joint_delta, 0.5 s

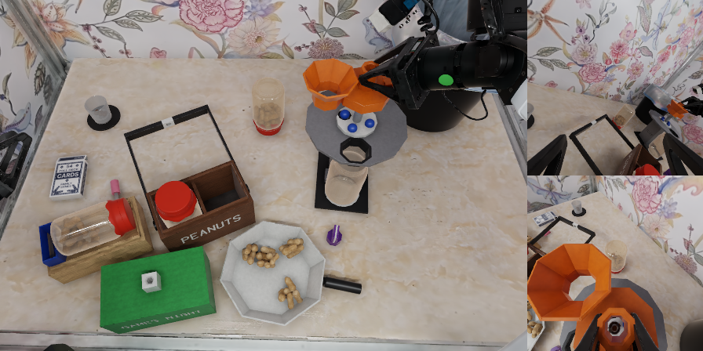R joints 6 102 100 -46 -39 -34, 443 -151 282, 47 68 -56, 83 -56 1, 28. L joints 43 80 32 61 74 -46, 323 392 261, 86 -51 7, -46 -70 55, 92. Camera 3 -1 710, 51 3 -86, 3 -100 -2

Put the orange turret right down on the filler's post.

R501494471517503502498 L500500500500500500499
